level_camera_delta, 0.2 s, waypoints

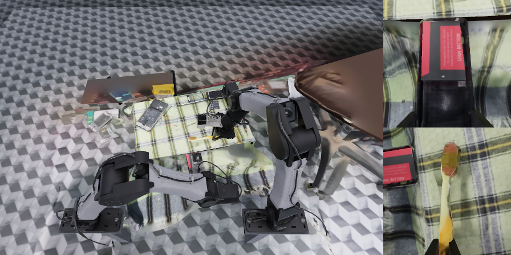R 73 806 465, -45 89 -10, -5 9 99, 11. L 1 845 307, -14 78 61, 98 4 17, 53. Camera 846, -2 85 53, 100 2 0

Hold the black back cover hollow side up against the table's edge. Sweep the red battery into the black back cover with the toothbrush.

R514499522504523503489 L507471504500500496484
